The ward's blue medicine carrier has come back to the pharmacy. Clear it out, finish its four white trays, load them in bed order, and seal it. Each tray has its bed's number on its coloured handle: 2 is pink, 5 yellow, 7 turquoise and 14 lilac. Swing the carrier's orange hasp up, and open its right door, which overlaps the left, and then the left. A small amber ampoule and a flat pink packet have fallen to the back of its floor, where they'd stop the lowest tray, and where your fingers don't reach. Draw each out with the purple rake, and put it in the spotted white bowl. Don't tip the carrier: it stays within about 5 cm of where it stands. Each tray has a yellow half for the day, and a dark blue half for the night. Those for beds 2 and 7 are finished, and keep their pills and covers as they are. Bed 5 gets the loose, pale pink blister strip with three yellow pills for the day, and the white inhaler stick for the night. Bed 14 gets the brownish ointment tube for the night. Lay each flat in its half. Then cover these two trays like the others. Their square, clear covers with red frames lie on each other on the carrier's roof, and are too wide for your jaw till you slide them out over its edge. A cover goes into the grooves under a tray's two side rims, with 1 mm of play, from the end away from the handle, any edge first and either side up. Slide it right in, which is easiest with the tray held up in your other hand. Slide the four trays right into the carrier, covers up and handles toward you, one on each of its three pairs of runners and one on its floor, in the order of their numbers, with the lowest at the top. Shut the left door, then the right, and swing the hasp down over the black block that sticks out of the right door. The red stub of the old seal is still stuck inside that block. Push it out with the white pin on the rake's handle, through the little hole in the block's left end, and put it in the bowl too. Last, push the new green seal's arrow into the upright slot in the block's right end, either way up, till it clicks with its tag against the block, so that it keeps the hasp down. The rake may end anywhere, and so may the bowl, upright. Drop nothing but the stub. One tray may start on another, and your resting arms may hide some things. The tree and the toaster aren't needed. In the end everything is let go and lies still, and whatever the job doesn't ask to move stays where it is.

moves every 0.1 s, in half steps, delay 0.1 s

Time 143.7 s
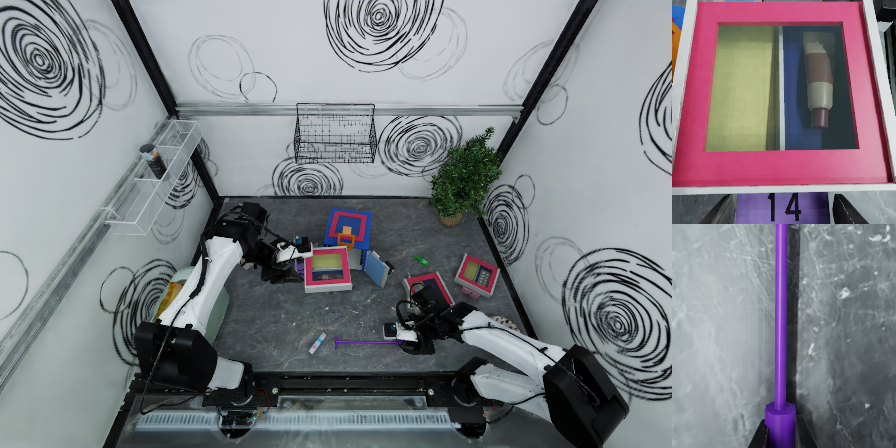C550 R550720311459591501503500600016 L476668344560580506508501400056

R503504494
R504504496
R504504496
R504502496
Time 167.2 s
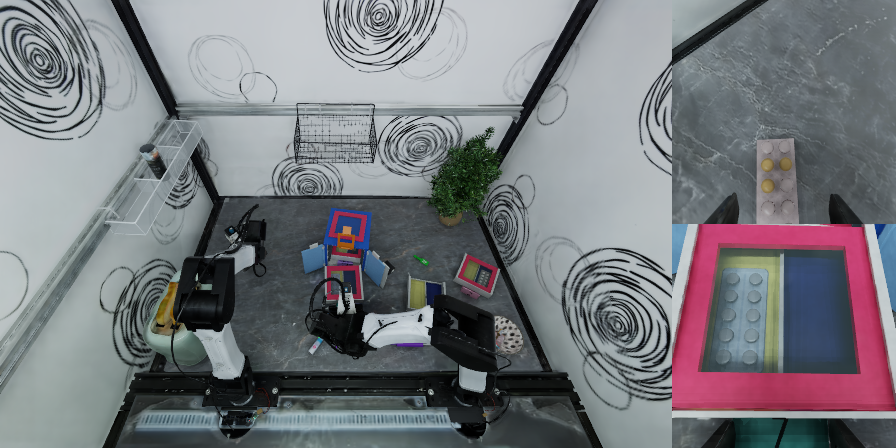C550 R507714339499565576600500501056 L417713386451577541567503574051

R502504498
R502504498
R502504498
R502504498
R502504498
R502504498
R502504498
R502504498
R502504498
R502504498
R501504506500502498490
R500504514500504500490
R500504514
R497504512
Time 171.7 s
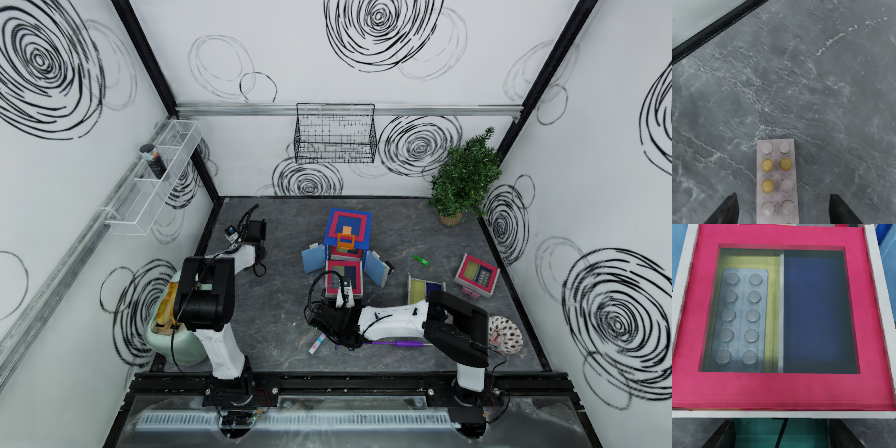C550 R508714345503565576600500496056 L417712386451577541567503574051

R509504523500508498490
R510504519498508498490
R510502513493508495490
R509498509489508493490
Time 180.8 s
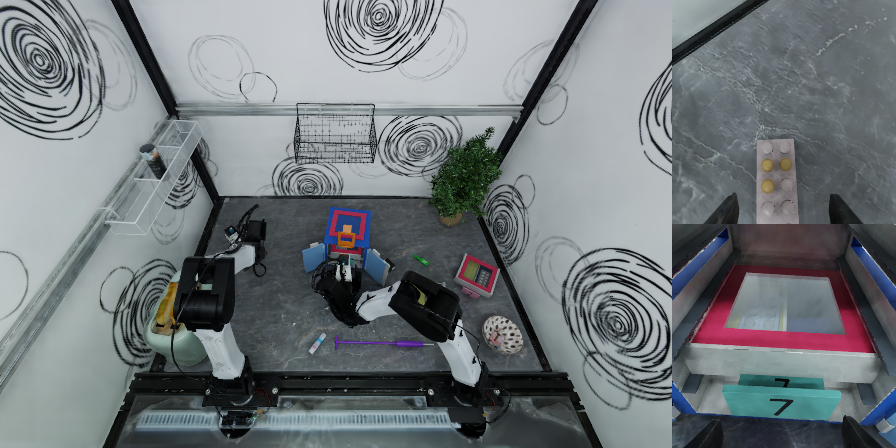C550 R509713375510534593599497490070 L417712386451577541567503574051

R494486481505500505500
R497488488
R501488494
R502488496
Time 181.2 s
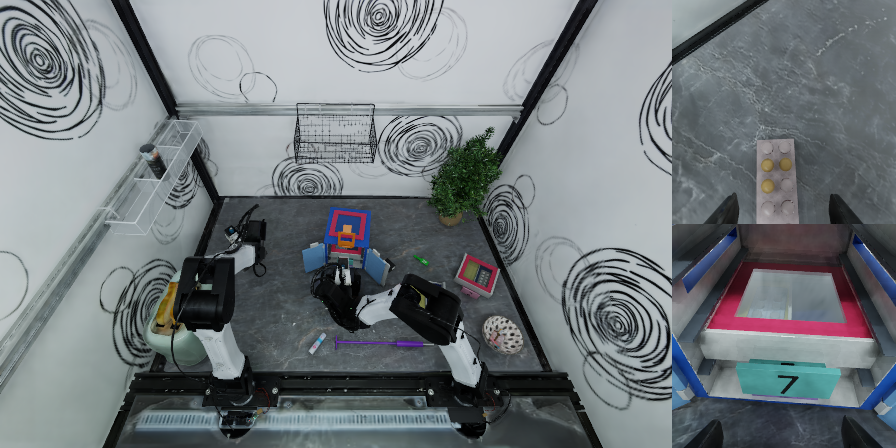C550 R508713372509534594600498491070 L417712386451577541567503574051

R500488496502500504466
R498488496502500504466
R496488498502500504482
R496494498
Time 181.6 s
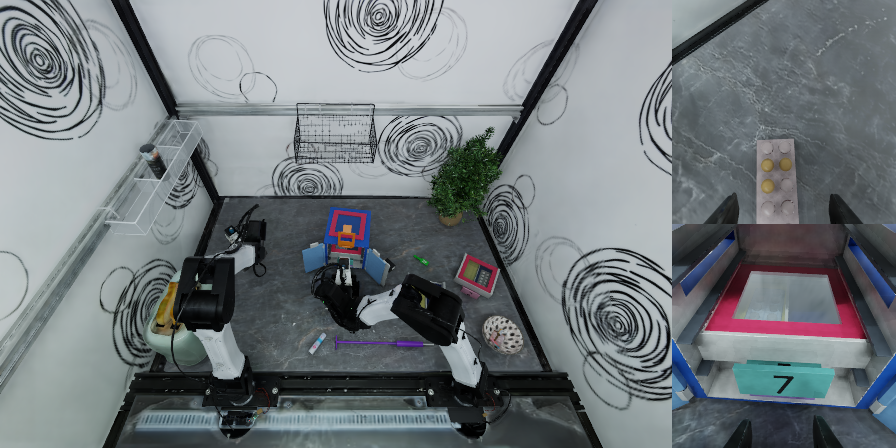C550 R509712372509533594600499491037 L417712386451577541567503574051

hold
hold
R502500514
R505500526
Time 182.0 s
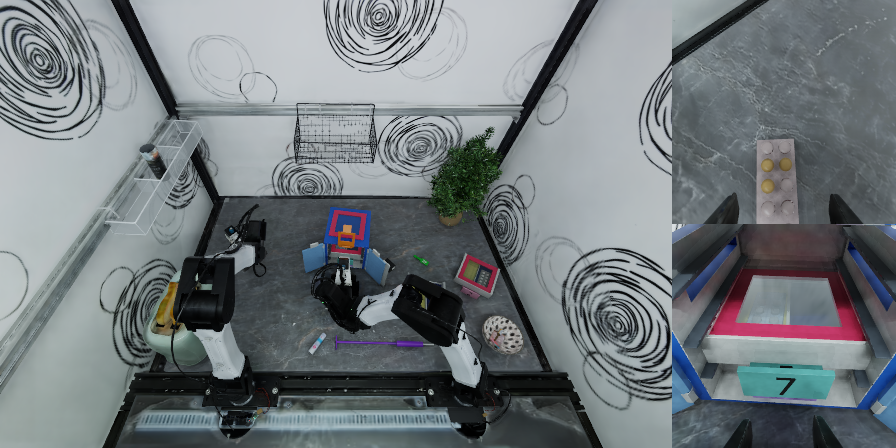C550 R508712371509533594600500491037 L417712386451577541567503574051

R506500534
R504502536
R502504538
R498506536
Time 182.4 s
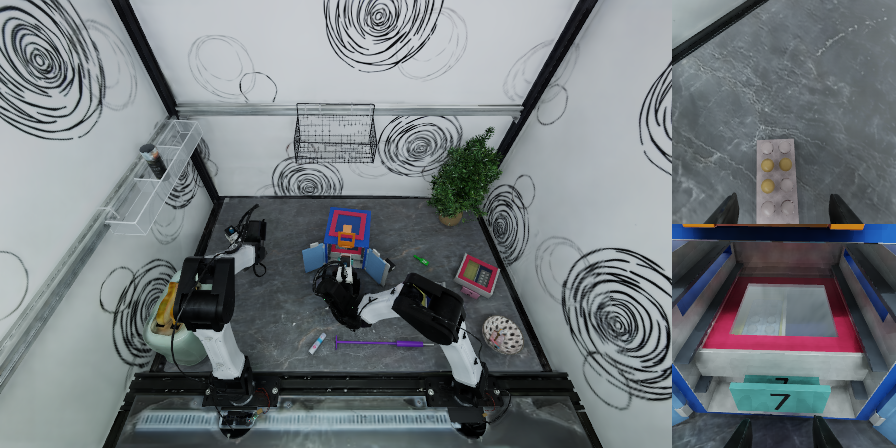C550 R509710374510532594599501489037 L417712386451577541567503574051

R496510533498496496500
R496514533496496496500
R498516532496496496500
R500518534496498496500
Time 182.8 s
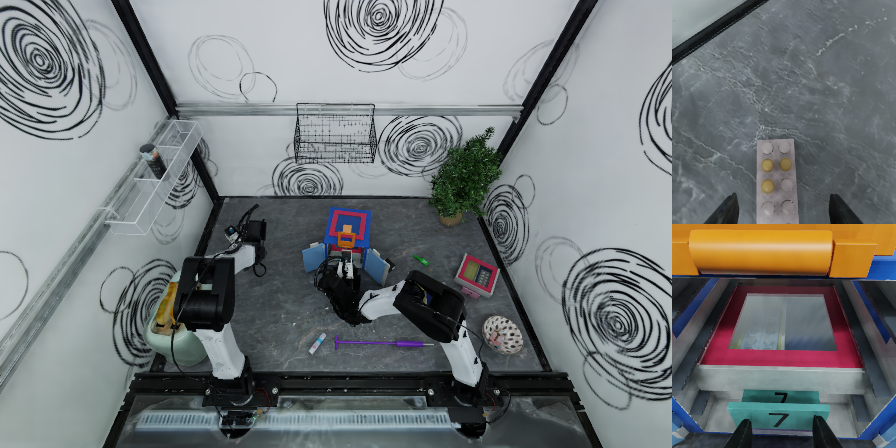C550 R510709377510531595599502489037 L417712386451577541567503574051

R499522528495498495500
R499526522495496495500
R498528516495496495500
R498528514495496495500
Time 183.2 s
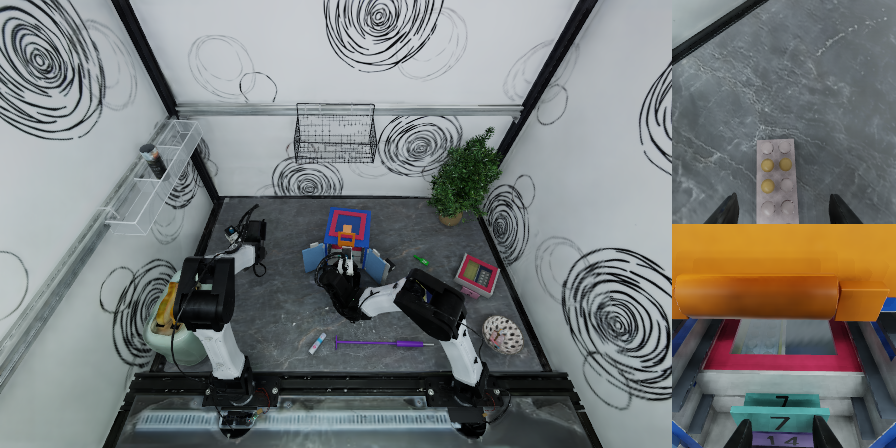C550 R510708379510531595599503489037 L417712386451577541567503574051

R500528514495496495500
R500528514495498493500
R500526514493498495500
R502526514493498495500
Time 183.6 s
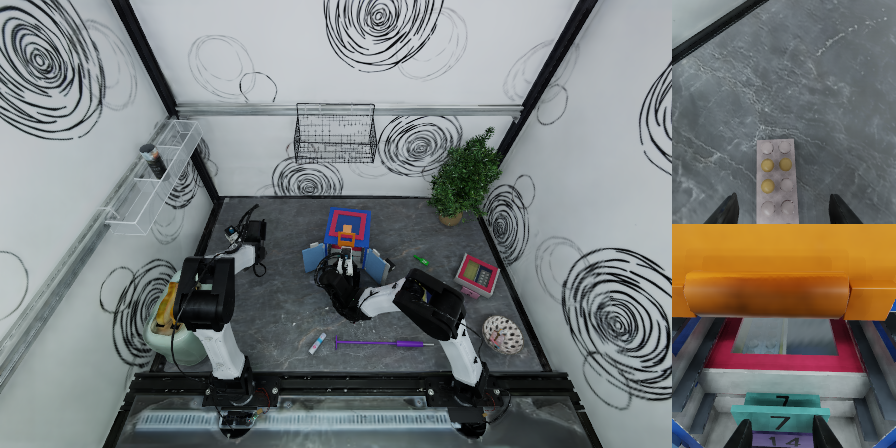C550 R509708379510530595599503489037 L417712386451577541567503574051

R502526514493496495500
R500526514493496495500
R497526490493496495500
R494526466491496495500
R487522439491490489500
R482518416490486485500
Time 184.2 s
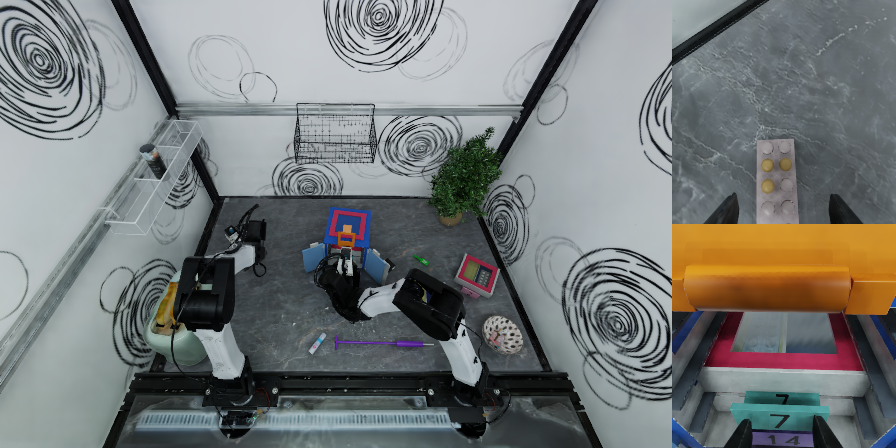C550 R509709378509531595599502490037 L417712386451577541567503574051

R474508412487466473500
R469494425486452465500
R472496433482436454500
R466506430479424444500
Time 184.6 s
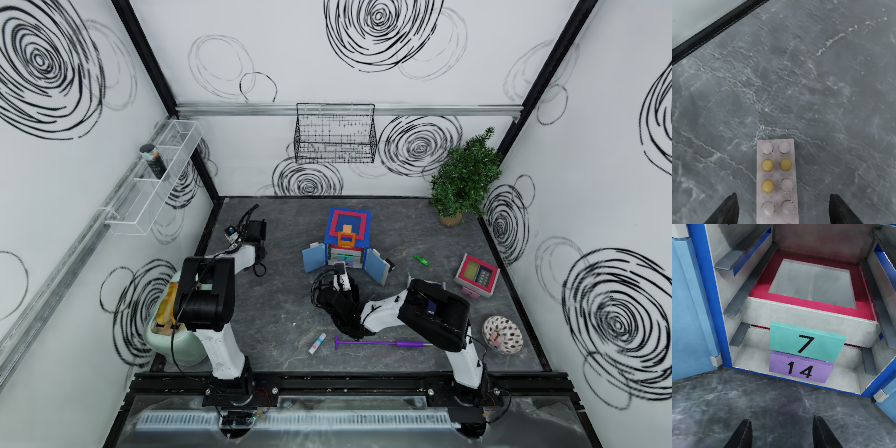C550 R506711365498537593599489507037 L417712386451577541567503574051

R465514422476414436500
R462518414474408435500
R465520409472408433500
R471524405472406431500
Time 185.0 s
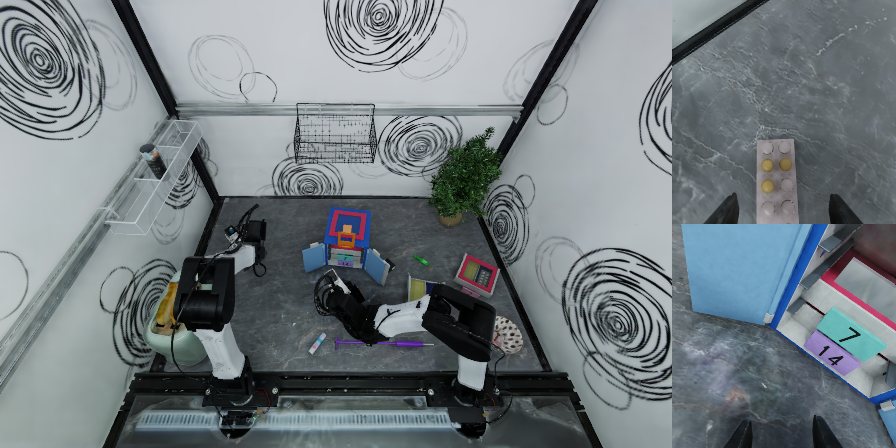C550 R502710355476549584584467543037 L417712386451577541567503574051

R476530400471406429500
R480530398469406429500
R480520400470406433500
R480512400470406435500
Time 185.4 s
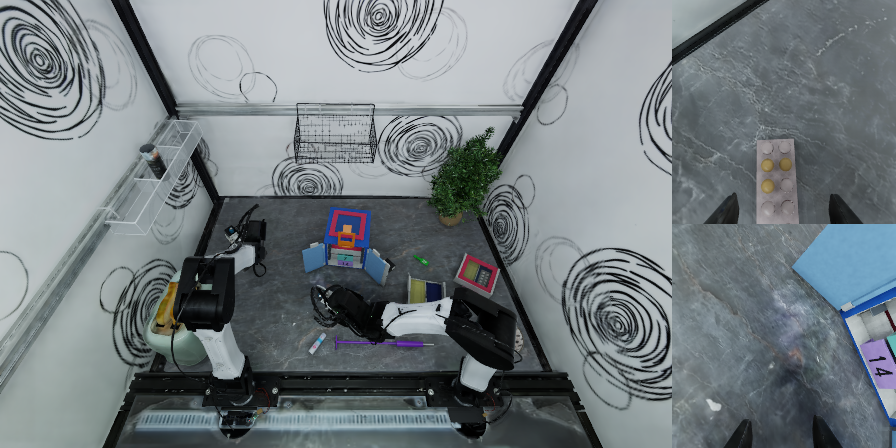C550 R499712344464568563546454576037 L417712386451577541567503574051

R486510397468406437500
R492510394468406435500
R499514393466406434500
R507524392466406430500
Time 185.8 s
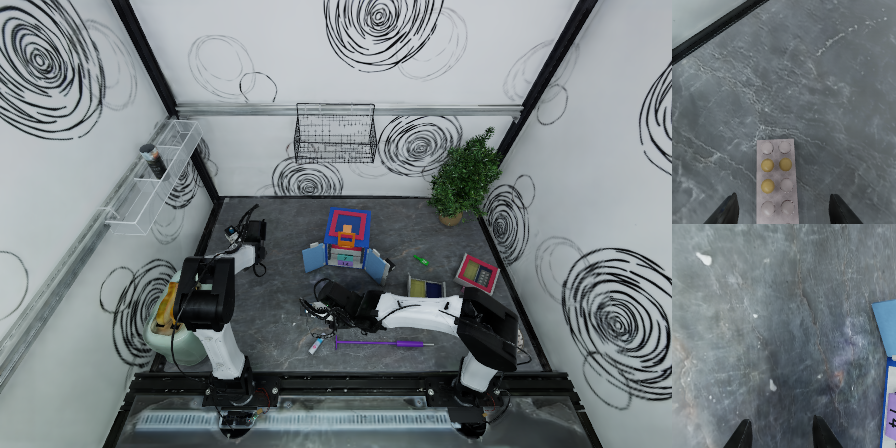C550 R494708334462583541499456590037 L417712386451577541567503574051

R515532391465408426500
R521530391465410426500
R520522397466414430500
R519516403466420434500
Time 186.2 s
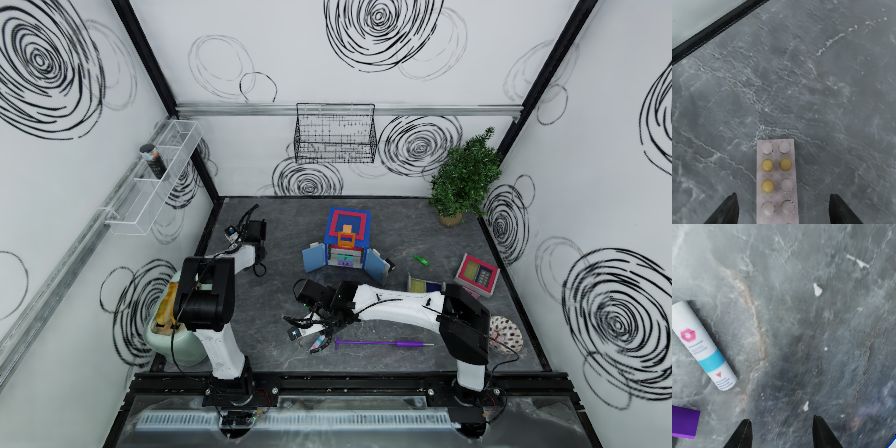C550 R489708323476595519451472583037 L417712386451577541567503574051

R515518422472436447500
R514520434477450458500
R524536449480468468500
R526548461483482476500
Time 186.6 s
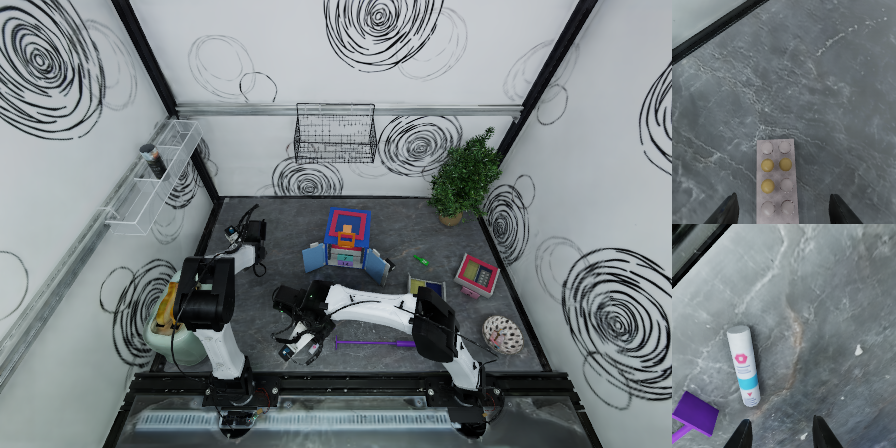C550 R484708316490599508426488566037 L417712386451577541567503574051

R525542471486490482500
R523532473486492486500
R523526473486494488500
R521524473486494488500
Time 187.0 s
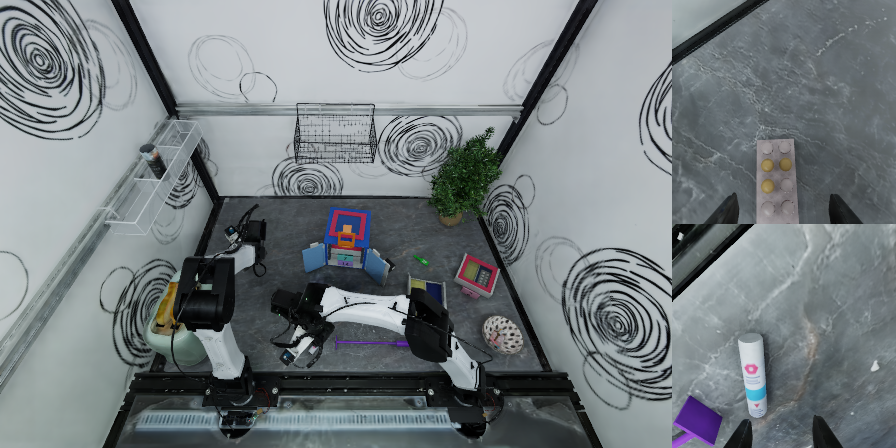C550 R485711315494600506423491563037 L417712386451577541567503574051

R521522473486494488500
R519520476488494487500
R520520478489496489500
R516514482491498491500
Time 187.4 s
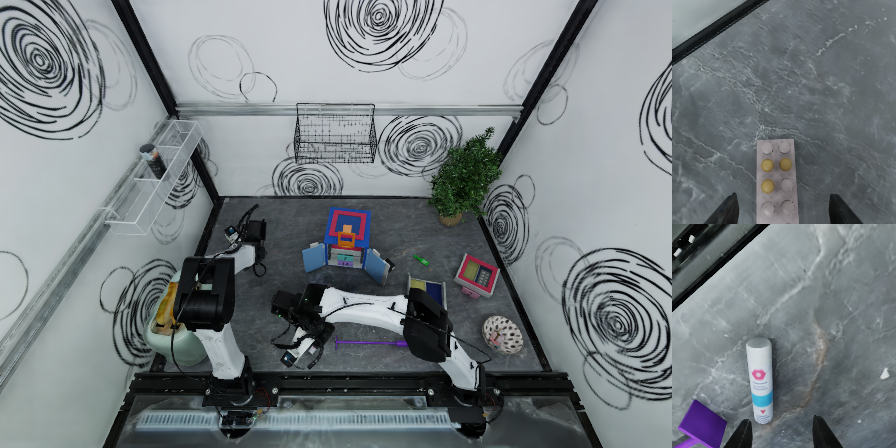C550 R486713313496600504422494562037 L417712386451577541567503574051

R513506488495498495500
R507502493
R504500498
hold
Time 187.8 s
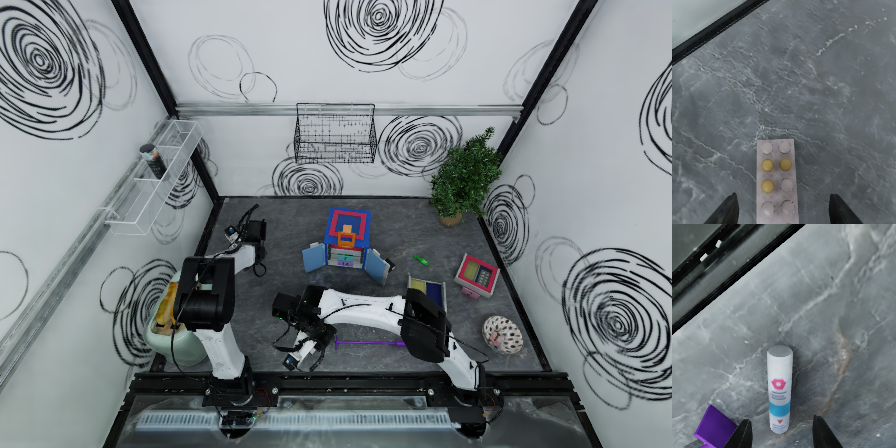C550 R487714311499600500421499561037 L417712386451577541567503574051

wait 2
R496514504
R493526507502500504500
R495538509
R493546513
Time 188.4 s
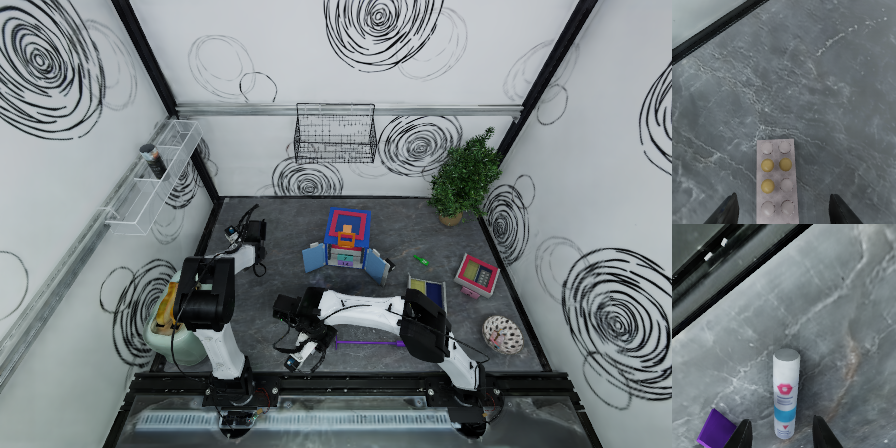C550 R488716311500600500421500561037 L417712386451577541567503574051

R493538513502502504500
R491528513502502504500
R489514513
R491506513
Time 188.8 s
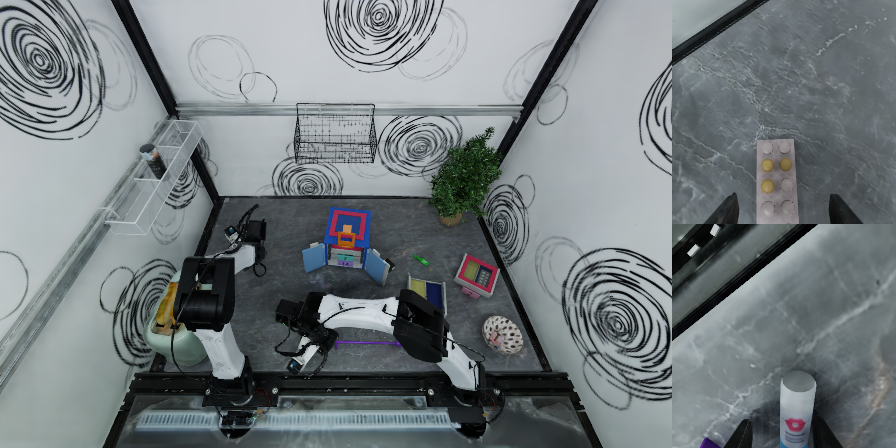C550 R489722311501600500421501561037 L417712386451577541567503574051

R491504511
R493504511
R493502511
R495502513
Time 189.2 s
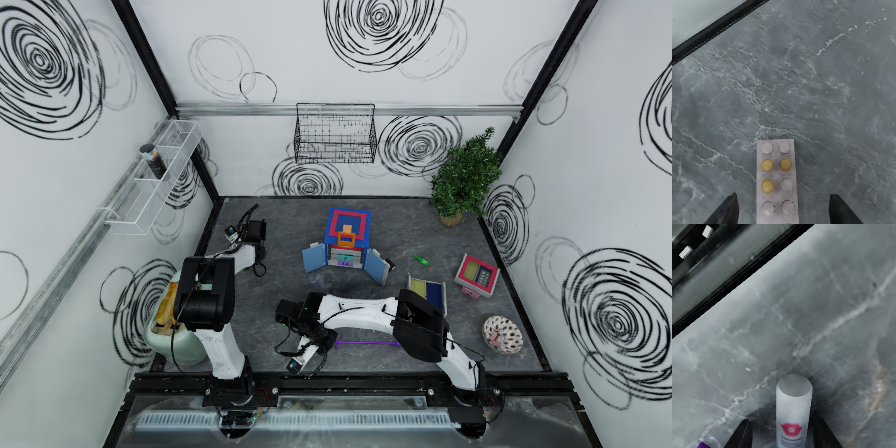C550 R489722311500600500421500561037 L417712386451577541567503574051

R495502509
R497502506
R498502504
R500502504
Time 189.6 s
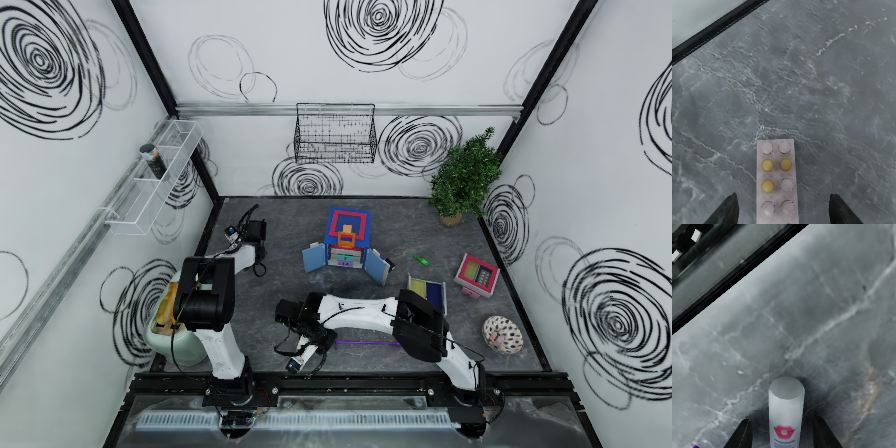C550 R488722311499600500421499561037 L417712386451577541567503574051

R500500504
hold
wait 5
R502500502500500500474
R502500502500500498474
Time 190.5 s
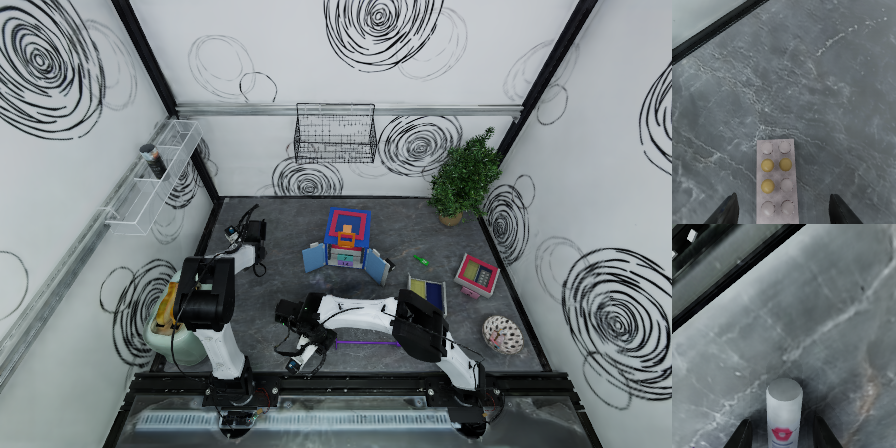C550 R488722311499600501421498561031 L417712386451577541567503574051

R502500500500500498486
R502500498498500498495
R502500498498500498495
R502500496498500498495
R502500496498500498505
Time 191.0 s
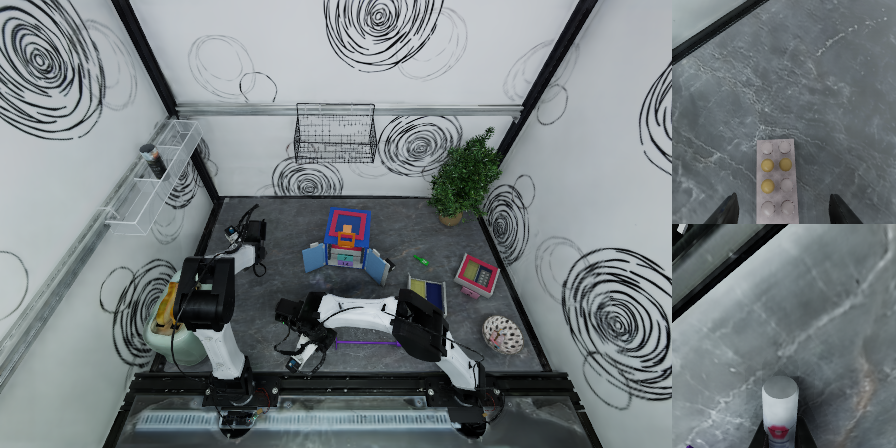C550 R488722312498600501421498561016 L417712386451577541567503574051

hold
R507482495498500496500
R513462492497502494500
R512438486498510496500
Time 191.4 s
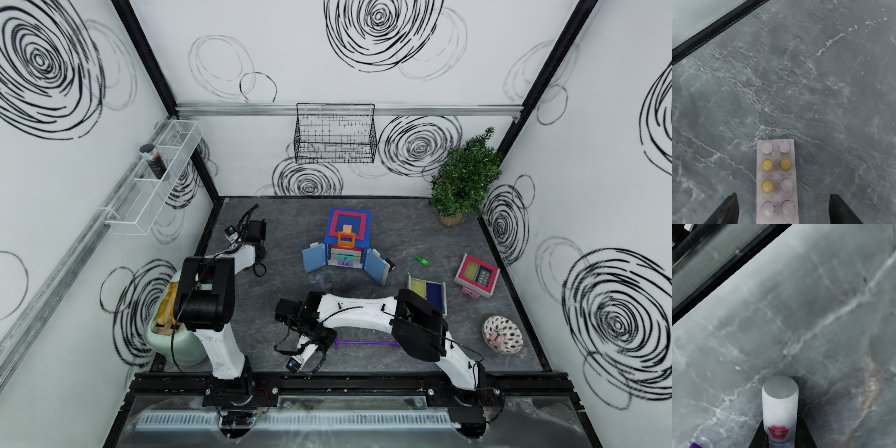C550 R489722312501600500421500561016 L417712386451577541567503574051

R506418481500518502500
R512412466501538506500
R517404454503554508500
R530398444503568512500
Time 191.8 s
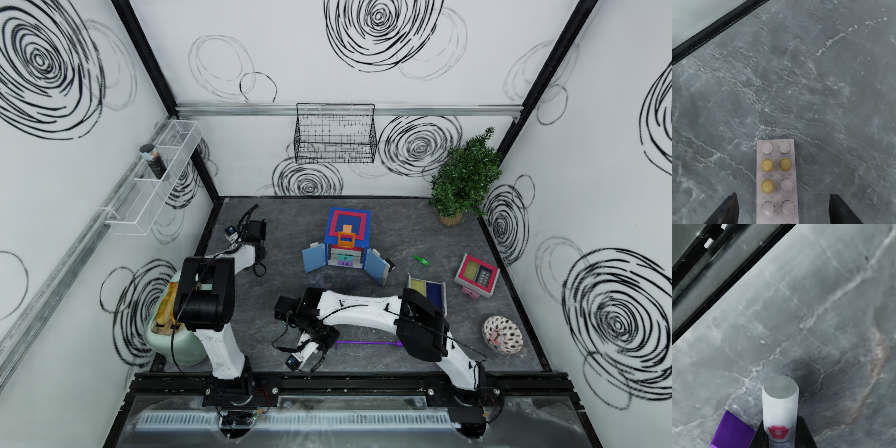C550 R491715310505600499428504569016 L417712386451577541567503574051

R545404436503578512500
R570426462501584510500
R581444488501588510500
R599464519501594510500
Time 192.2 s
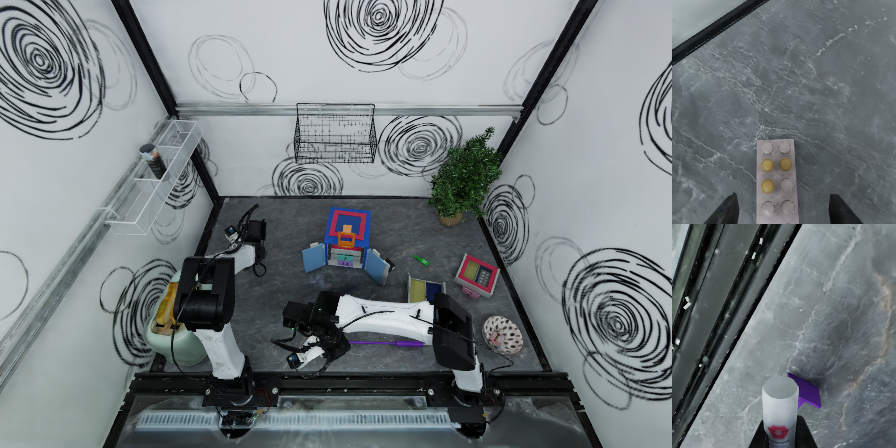C550 R500704303503600500455501589016 L417712386451577541567503574051

R609476537501600510500
R617480549503602512500
R615482549506602513500
R612482547508598513500
